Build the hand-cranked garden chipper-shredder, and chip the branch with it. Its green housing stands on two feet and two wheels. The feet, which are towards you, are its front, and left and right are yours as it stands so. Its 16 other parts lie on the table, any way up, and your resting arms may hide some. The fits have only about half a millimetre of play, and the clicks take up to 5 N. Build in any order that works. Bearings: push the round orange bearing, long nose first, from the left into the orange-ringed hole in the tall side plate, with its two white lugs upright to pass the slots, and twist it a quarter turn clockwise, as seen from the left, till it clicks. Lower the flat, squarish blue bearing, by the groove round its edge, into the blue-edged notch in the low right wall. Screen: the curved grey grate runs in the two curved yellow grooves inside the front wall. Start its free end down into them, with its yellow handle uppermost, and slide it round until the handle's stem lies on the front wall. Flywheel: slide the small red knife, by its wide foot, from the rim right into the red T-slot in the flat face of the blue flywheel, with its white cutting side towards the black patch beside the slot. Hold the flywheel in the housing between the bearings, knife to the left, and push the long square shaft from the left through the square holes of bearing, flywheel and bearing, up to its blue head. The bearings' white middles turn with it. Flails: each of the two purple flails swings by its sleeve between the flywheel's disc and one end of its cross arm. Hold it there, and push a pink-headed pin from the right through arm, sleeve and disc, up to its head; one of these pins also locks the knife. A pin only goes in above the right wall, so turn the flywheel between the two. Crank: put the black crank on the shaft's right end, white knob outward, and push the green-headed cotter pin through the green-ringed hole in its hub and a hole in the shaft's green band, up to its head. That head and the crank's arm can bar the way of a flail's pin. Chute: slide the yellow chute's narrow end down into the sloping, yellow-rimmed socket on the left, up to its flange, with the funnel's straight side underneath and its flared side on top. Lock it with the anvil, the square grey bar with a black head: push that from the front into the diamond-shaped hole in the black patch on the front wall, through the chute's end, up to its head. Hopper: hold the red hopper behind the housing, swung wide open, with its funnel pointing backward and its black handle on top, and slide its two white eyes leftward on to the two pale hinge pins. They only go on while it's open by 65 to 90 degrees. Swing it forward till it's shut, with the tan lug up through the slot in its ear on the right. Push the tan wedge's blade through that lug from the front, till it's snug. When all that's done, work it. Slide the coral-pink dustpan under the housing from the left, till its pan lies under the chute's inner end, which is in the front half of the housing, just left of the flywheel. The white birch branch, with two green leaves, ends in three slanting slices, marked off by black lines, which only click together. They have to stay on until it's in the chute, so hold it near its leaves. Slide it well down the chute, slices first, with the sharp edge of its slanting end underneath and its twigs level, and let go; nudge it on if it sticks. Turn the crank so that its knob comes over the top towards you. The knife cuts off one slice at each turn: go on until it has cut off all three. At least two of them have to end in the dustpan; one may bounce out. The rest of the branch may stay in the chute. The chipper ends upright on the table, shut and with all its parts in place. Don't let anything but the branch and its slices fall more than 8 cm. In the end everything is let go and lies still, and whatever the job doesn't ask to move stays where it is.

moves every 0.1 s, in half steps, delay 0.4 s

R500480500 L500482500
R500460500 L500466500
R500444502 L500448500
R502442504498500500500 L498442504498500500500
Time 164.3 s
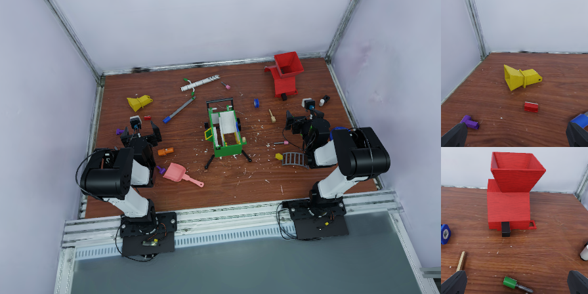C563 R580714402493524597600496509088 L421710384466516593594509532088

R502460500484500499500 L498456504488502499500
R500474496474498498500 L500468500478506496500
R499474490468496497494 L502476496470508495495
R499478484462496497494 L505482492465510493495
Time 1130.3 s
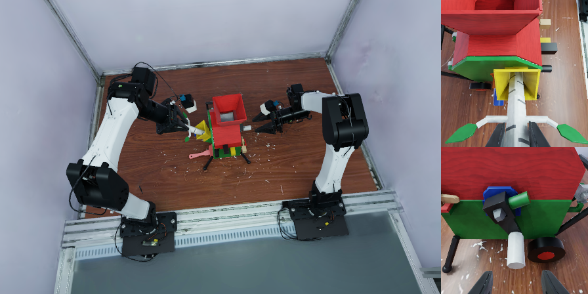C563 R533714383407534488487501599041 L474680363564576509513500401019

L498504496
L498504496
L498502496
L498502498
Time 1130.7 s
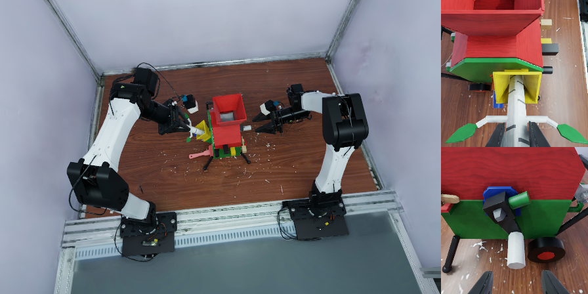C563 R533714383407534488487501599041 L475681363564576509514500401019

L498502498
hold
hold
hold
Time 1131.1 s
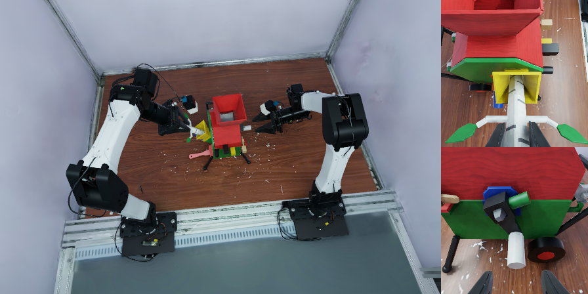C563 R533714383407534488487501599041 L475681362564576510514502401019

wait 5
L500502498498500500516
L500502498498500500516
L500500500498500500512
L506490505
L507488507505502494500
L507488507505502492500
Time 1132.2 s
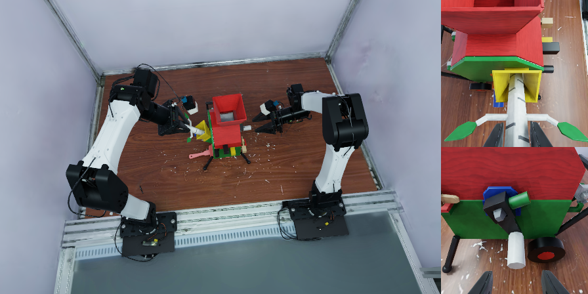C563 R533714383407534488487501599041 L474682362562578509514500401033

L507488507505502494500
L509488507505502494500
L508488505505502494500
L506490505503500494500
L504496504
L504498502
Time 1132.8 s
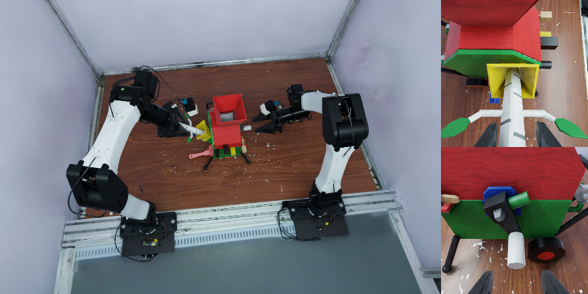C563 R533714383407534488487501599041 L474682361562578509514500401033

hold
hold
hold
hold
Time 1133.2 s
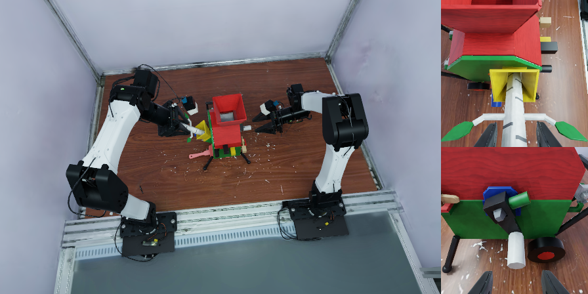C563 R533714383407534488487501599041 L475681362564576510514501401033

R486506499 L488490499
R472512495 L480478500
R462514495 L470470497
R458512496 L467470489
R461504505 L472480481492498499500
R465500509506502501500 L478486480490496499500
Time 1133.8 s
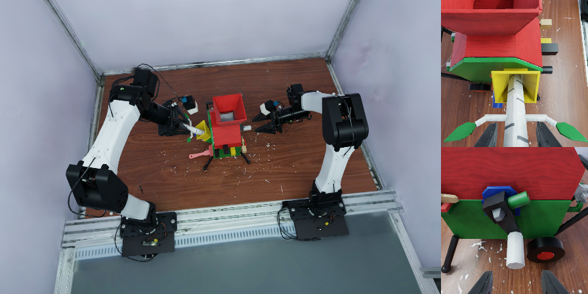C563 R532716382407534487487501599041 L474679363564576511514502401033

R477496512508502501500 L478488480484488497500
R487492511508502501500 L476482480481478492500
R495492510506504499500 L470480477477468490500
R497494506 L468480473473462486500
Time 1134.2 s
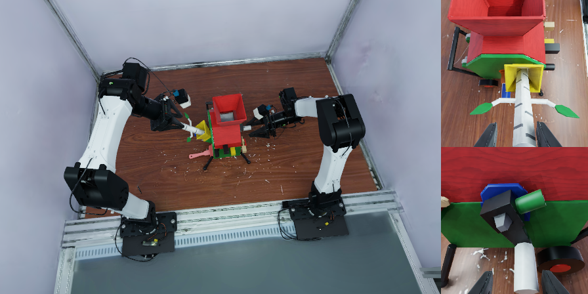C563 R526719380407533485486504599041 L470674363564575513517503401033

R498492504 L471484467471458483500
R498490504 L475490464470458481500
R498490502 L479508462466458481500
R498494502 L483520462464458479500
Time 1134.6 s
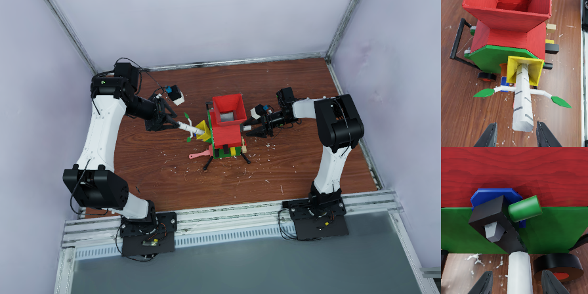C563 R525719381407533486487503599041 L465672363565574516529494405033

L485532465462460478500
L487538469464460477500
L490544475466462477500
L494552477466464477500
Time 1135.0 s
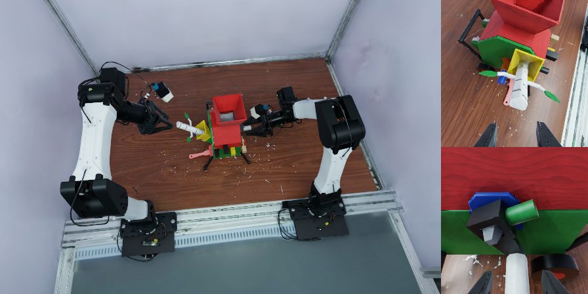C563 R525718381407534488487501599041 L461671359568571521548479415033

L498558480466466475500
L499562484466466475500
L501568486464468475500
L503570490464470475500
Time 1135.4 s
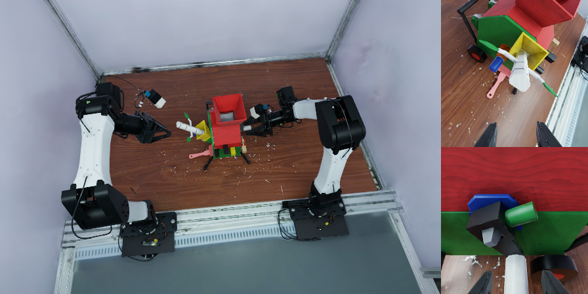C563 R525718382407534488487501599041 L459678355571567521559459431033

L507574495464474473500
L506576497462476472500
L508578501460478472500
L508578503460478472500
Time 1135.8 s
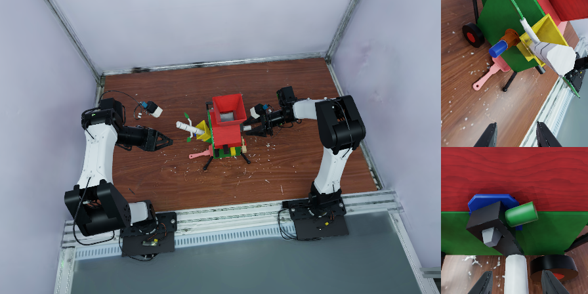C563 R525718382407534488487501599041 L459690352575562520563440451033

L506554503472484479500
L506546503474486482500
L504540502476488482500
L506546499472488481500
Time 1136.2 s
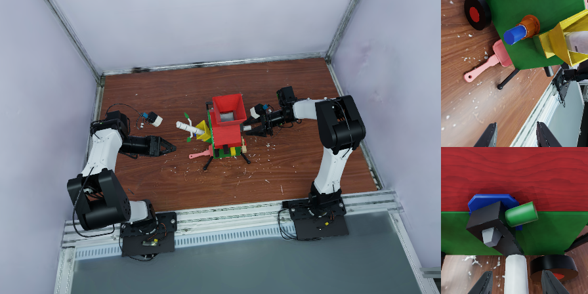C563 R525718382407534488487501599041 L460702352581556517558424471033

L505544494472488481500
L505534494475490484500
L503528494477490486500
L503524492479492488500
